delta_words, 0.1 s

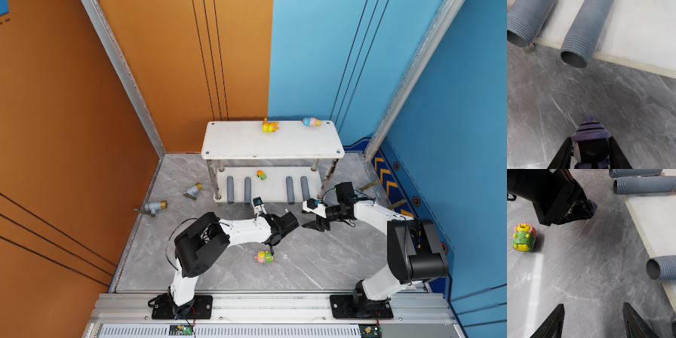R 198 797 413, -81 58 12, 12 -4 99, 58. L 7 830 421, -27 69 67, 95 6 32, 35. Camera 893, -1 76 65, 100 1 0

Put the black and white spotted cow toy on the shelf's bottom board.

R right 13 down 6 near 29 tipnear 3 ccw 5 open 15 L right 32 up 37 away 38 tipaway 4 cw 12 tipright 2 close 35
